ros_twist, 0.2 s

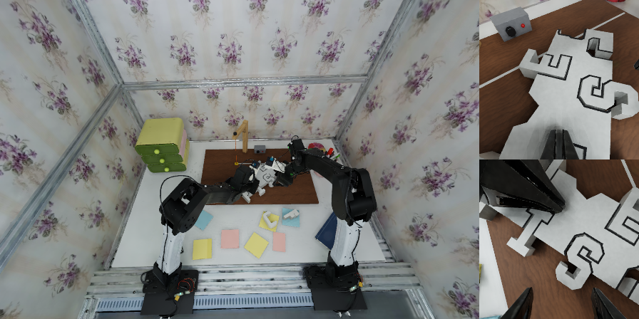R 402 -138 81, 14 51 -85, 95 -32 -4, 55. L 424 -38 54, 66 -49 -57, -60 -80 0, 6. Camera -124 35 866, 64 0 -77, -2 -100 -2

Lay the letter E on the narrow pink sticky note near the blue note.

right_twist: {linear: {x: 0.102, y: 0.041, z: -0.001}, angular: {x: -0.02, y: -0.01, z: -0.47}}
right_gripper: {position: 0.056}
left_twist: {linear: {x: 0.000, y: 0.000, z: 0.000}, angular: {x: 0.00, y: 0.00, z: 0.00}}
left_gripper: {position: 0.006}
